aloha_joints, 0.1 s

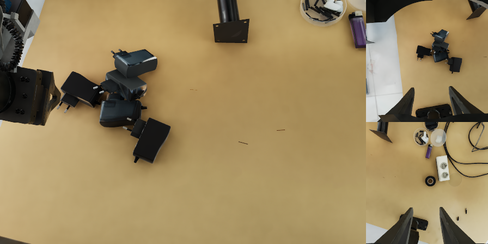R joints -4 79 94 -86 -6 -21, 270 -314 278, 34 7 -94, 30 -95 3, 48. L joints -12 65 71 -72 -2 1, 240 268 227, 41 -5 -91, -20 -98 -4, 63. Camera -4 0 701, 38 10 -92, 3 -99 -10
[-0.204, 1.128, 1.235, -1.253, -0.036, 0.013, 0.67, -0.076, 1.378, 1.649, -1.500, -0.101, -0.370, 0.52]

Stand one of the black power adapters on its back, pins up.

[-0.342, 1.078, 1.129, -1.163, -0.112, -0.107, 0.68, -0.019, 1.393, 1.615, -1.536, -0.158, -0.447, 0.51]
